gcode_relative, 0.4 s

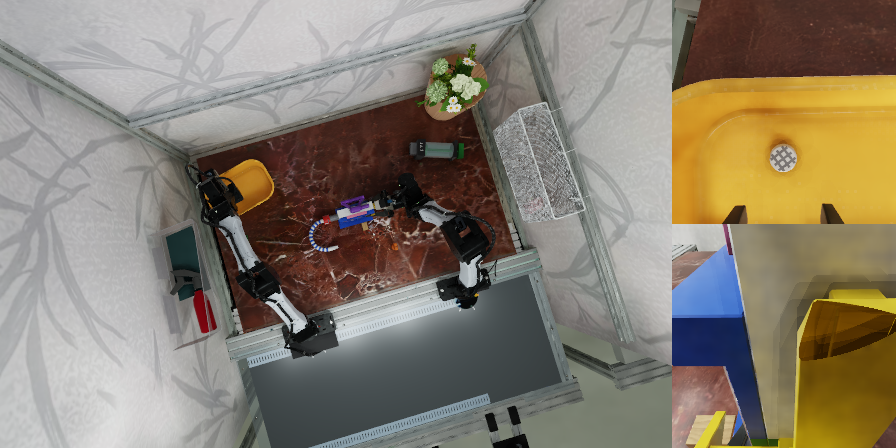R 369 -29 52, 0 97 -25, 100 0 0, 41. L 574 458 64, 44 10 -89, 23 -97 0, 38. Camera 285 116 1378, 5 -1 -100, -27 -96 0

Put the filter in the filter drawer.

T1 G91 G1 X0.0 Y0.0 Z0.0 A0.0 B0.0 C0.0 S29.6
T2 G91 G1 X8.7 Y3.0 Z-17.0 A-0.1 B-0.5 C-0.3 S37.7
